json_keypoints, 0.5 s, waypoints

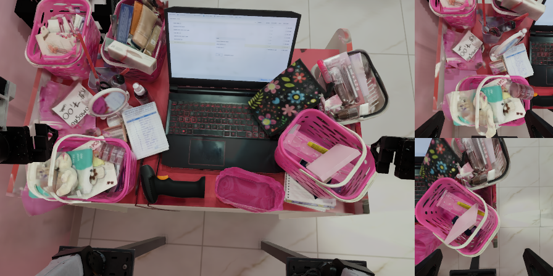R 272 -362 307, 43 -1 -90, -3 -100 0, 95. L 275 359 321, 48 2 -88, 1 -100 -2, 95. Camera 125 -13 860, 28 4 -96, 4 -100 -3
{"right": {"points": [220.5, -360.7, 415.7, 273.9, -304.8, 307.5, 270.3, -419.4, 307.3]}, "left": {"points": [217.0, 356.3, 426.3, 275.7, 301.4, 320.3, 274.0, 416.0, 322.1]}}

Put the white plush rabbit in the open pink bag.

{"left": {"points": [184.7, 321.9, 396.4, 243.9, 303.1, 286.9, 231.2, 378.1, 293.7]}}
